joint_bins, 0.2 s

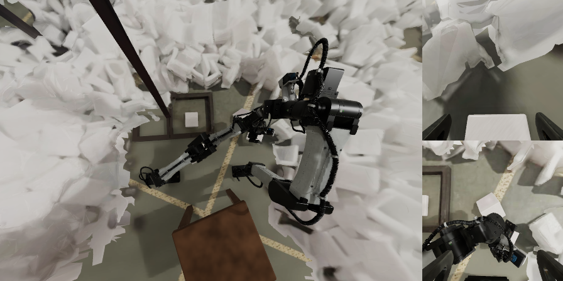R joints -12 76 98 -84 -7 -10, 272 -297 320, 47 2 -88, 1 -100 -2, 94. L joints -62 158 134 -20 43 37, 206 -373 55, -35 -79 -50, -90 44 -6, 94. Camera 74 -6 772, 17 -5 -98, -8 -100 4

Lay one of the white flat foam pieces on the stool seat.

128 128 128 128 128 128 255 128 128 128 128 128 128 255
